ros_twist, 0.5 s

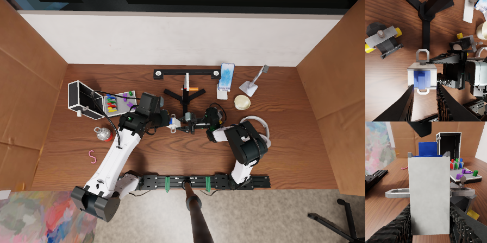R 285 48 126, -3 100 -9, 100 3 1, 36. L 279 98 219, 34 -41 -85, 1 -90 43, 25. Camera 26 39 902, 33 -2 -94, 0 -100 2

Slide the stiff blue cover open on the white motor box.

right_twist: {linear: {x: 0.000, y: 0.000, z: 0.000}, angular: {x: 0.00, y: -0.01, z: 0.00}}
right_gripper: {position: 0.000}
left_twist: {linear: {x: 0.017, y: -0.049, z: -0.007}, angular: {x: -0.01, y: 0.01, z: 0.00}}
left_gripper: {position: 0.024}
